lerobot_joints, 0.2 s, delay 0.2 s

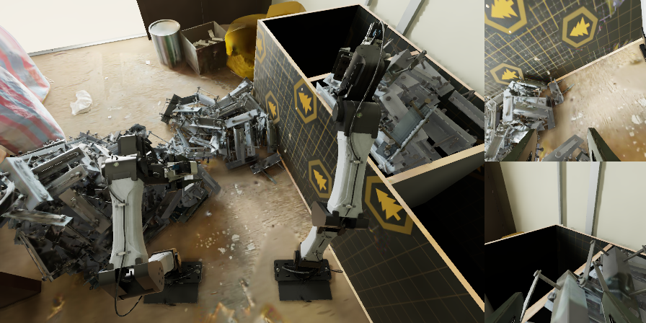R joints -7 99 143 -46 19 1, 420 -334 582, 90 -43 -4, -43 -90 -1, 73. L joints 10 68 82 -85 64 98, 217 117 339, 30 -86 -41, -90 -11 -42, 47. Camera -166 0 964, 56 -2 -83, -2 -100 1
{"right_j1.pos": -6.5, "right_j2.pos": 98.9, "right_j3.pos": 142.9, "right_j4.pos": -46.0, "right_j5.pos": 18.8, "right_j6.pos": 0.9, "right_grip.pos": 79, "left_j1.pos": 10.4, "left_j2.pos": 68.3, "left_j3.pos": 81.8, "left_j4.pos": -85.4, "left_j5.pos": 64.3, "left_j6.pos": 97.6, "left_grip.pos": 51}

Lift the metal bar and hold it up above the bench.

{"right_j1.pos": -4.3, "right_j2.pos": 94.2, "right_j3.pos": 138.2, "right_j4.pos": -45.2, "right_j5.pos": 16.5, "right_j6.pos": -3.4, "right_grip.pos": 80, "left_j1.pos": 10.4, "left_j2.pos": 68.3, "left_j3.pos": 81.8, "left_j4.pos": -85.4, "left_j5.pos": 64.3, "left_j6.pos": 97.6, "left_grip.pos": 51}
